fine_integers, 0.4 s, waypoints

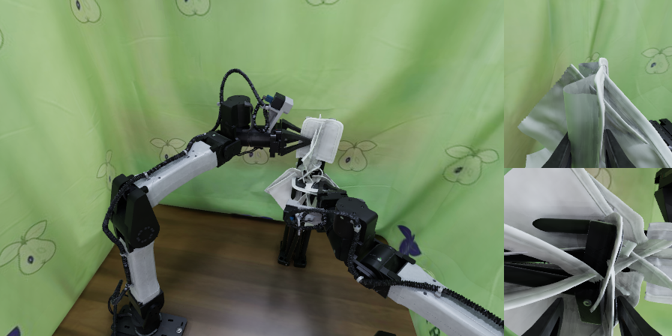R 273 -123 339, 96 25 -8, 7 3 100, 51. L 338 -62 459, 11 -99 1, -99 -11 0, 29. Camera -262 -47 799, 79 16 -60, 20 -98 0
27305,-12295,33907,11189,14667,13438,5116,33828,-6158,45900,12809,-11550,12918,2889

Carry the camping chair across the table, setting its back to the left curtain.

27370,-12257,34450,11142,14547,13551,4490,33643,-6327,45696,13019,-11496,12793,2380
